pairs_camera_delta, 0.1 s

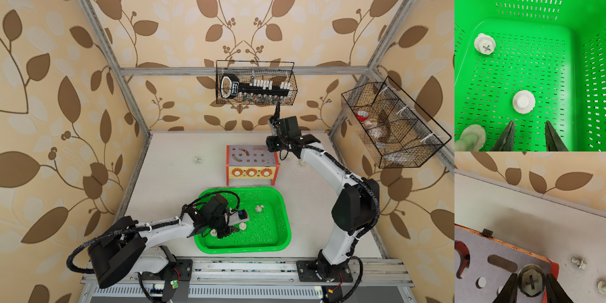R 202 -46 887, -23 -9 97, 95 -26 20, 31. L 38 315 803, 68 40 62, 15 75 -65, 33. Camera 875, -1 -63 -77

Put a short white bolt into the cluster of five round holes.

R: position x=+3 y=+6 z=+5 rotation rx=-0.8 ry=+0.0 rz=-0.7 grip=-31 | L: position x=+12 y=-6 z=+7 rotation rx=+1.9 ry=+0.8 rz=-2.0 grip=+1
